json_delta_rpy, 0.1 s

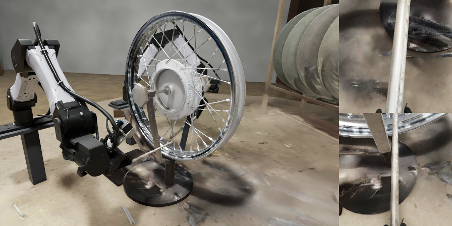R 460 -110 232, 2 85 -53, 99 -9 -10, 7. L 361 374 231, 32 -55 -77, -94 -27 -19, 16. Camera 947 -460 593, -64 70 -33, 73 68 3

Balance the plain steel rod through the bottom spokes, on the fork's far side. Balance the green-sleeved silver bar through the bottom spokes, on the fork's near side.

{"right": {"position": {"x": -0.4, "y": 2.2, "z": -1.6}, "rotation": {"roll": -0.6, "pitch": 0.7, "yaw": 0.4}, "grip": 0.00}, "left": {"position": {"x": 0.7, "y": -0.4, "z": 1.5}, "rotation": {"roll": 0.1, "pitch": -0.2, "yaw": -0.1}, "grip": 0.00}}
